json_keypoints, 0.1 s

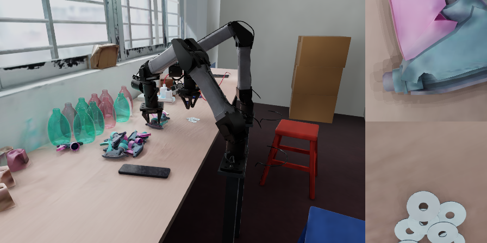R 266 -134 66, -1 0 -100, -41 -91 1, 33. L 397 6 14, -1 -17 -99, -96 -28 5, 43. Camera -70 1050 428, 28 -90 -34, -95 -30 0
{"right": {"points": [267.1, -133.3, 186.5, 276.4, -109.5, 66.3, 254.8, -158.1, 66.7]}, "left": {"points": [397.9, 26.2, 132.1, 366.6, -2.6, 15.5, 427.4, 15.0, 12.0]}}

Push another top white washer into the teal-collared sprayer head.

{"right": {"points": [276.4, -137.5, 169.2, 286.0, -112.9, 49.1, 264.3, -162.0, 49.3]}, "left": {"points": [399.7, 22.4, 152.1, 366.9, -7.5, 35.5, 432.8, 11.0, 32.3]}}
